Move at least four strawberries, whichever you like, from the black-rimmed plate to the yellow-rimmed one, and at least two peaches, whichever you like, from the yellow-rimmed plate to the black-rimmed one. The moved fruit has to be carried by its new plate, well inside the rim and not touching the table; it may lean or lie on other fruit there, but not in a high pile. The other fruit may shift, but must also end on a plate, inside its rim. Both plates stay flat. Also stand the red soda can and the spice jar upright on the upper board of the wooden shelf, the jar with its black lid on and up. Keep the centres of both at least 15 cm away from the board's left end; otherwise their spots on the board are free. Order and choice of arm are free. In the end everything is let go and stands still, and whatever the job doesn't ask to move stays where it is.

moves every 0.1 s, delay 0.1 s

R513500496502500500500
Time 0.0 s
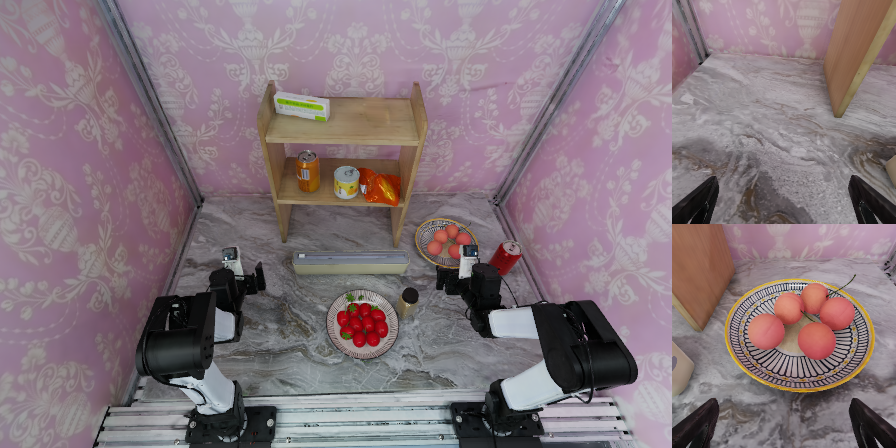C550 R589704382497546589600499503094 L439702381495537593600497506094

R526501493504500500500
R538501490506500499500
R539496492509498499500
R534493495510496498500
R532491497512494498500
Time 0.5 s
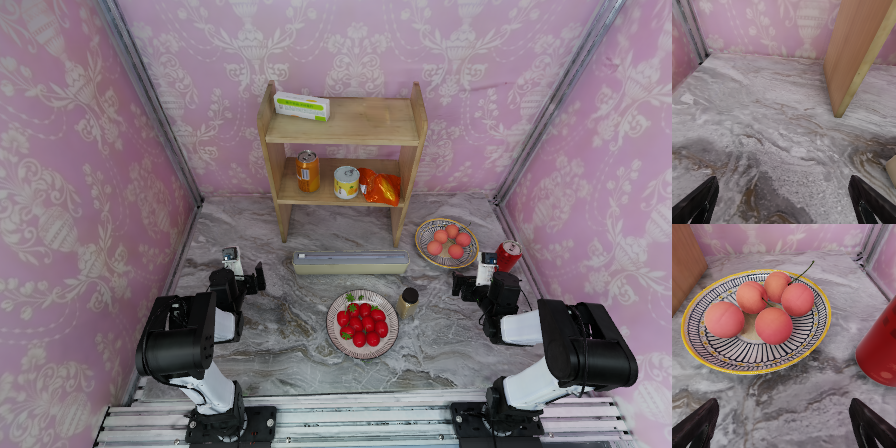C550 R604707377502545589600500497094 L439702381495537593600497506094

R532490499513493498500
R532490499514492497500
R531489501515491497500
R528487504515490496500
R524485507515490496500
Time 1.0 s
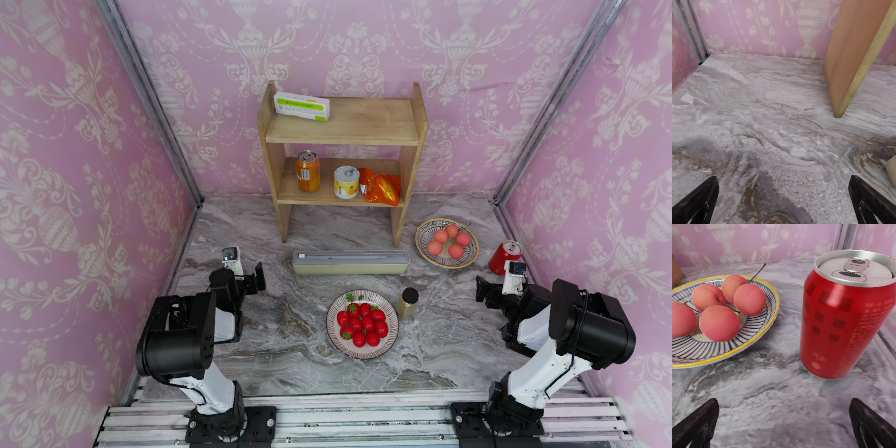C550 R621710375502538593600503497094 L439702381495537593600497506094

R519481509515490495500
R511482508512491495500
R508486506510492496500
R508489506508493496500
R509492505507495497500
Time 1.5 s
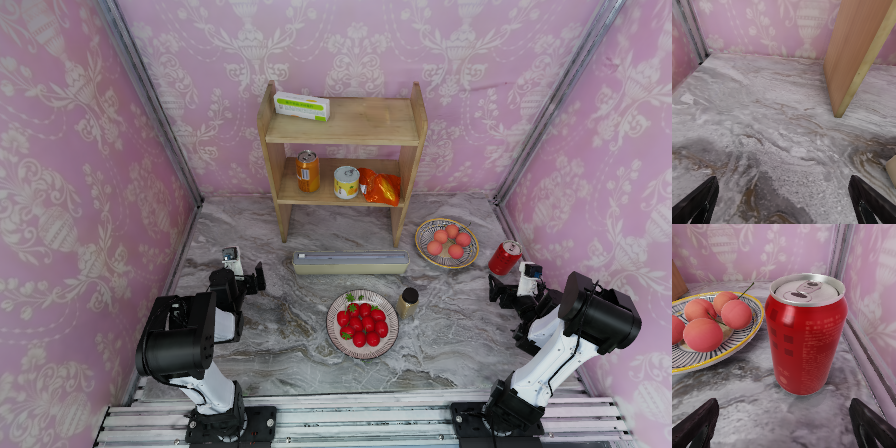C550 R629708376497527596600502503094 L439702381495537593600497506094

R509493504506496497500
R507493504506496497500
R508494504505496497500
R509495504505496498500
R508495503505497498500
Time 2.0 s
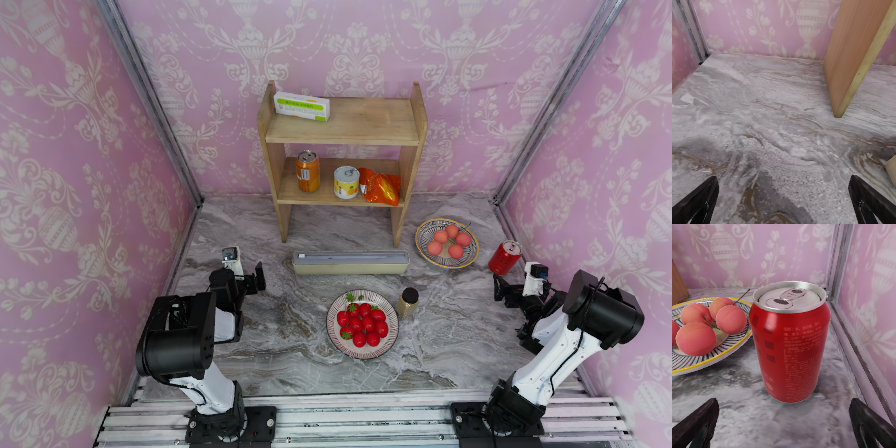C550 R632707377494523597600501506094 L439702381495537593600497506094

R505496502504497498500
R501495501503498498500
R500495502503498498500
R501495501502499498500
R501496501502499498500
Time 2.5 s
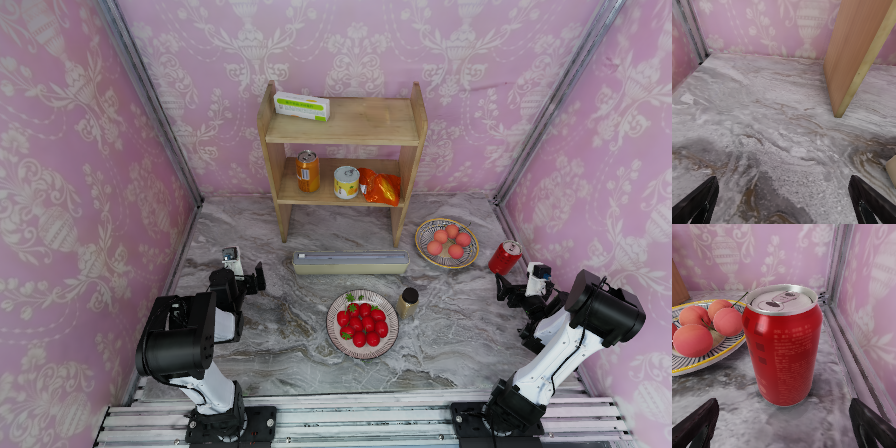C550 R634707378493520598600500507094 L439702381495537593600497506094

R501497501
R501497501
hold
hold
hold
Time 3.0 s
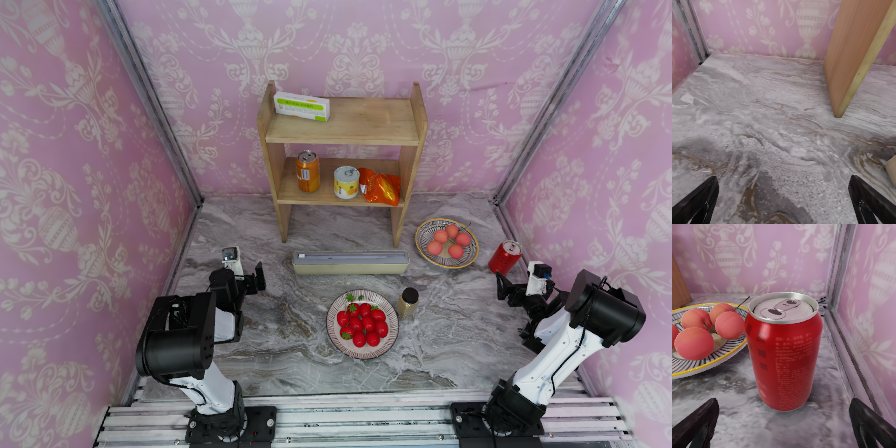C550 R634706378492519598600499508094 L439702381495537593600497506094

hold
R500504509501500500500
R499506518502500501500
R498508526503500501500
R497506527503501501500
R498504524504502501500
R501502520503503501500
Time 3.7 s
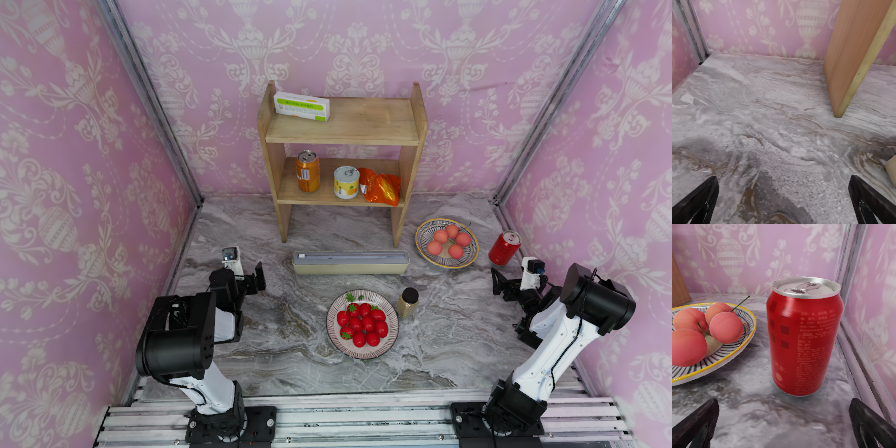C550 R633709385490516598599498511094 L439702381495537593600497506094

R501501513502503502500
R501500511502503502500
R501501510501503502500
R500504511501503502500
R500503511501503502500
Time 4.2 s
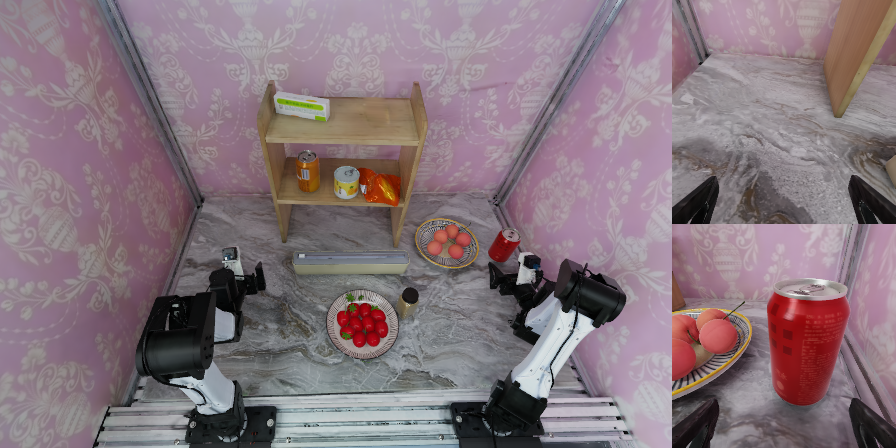C550 R633710390490513599599497510094 L439702381495537593600497506094

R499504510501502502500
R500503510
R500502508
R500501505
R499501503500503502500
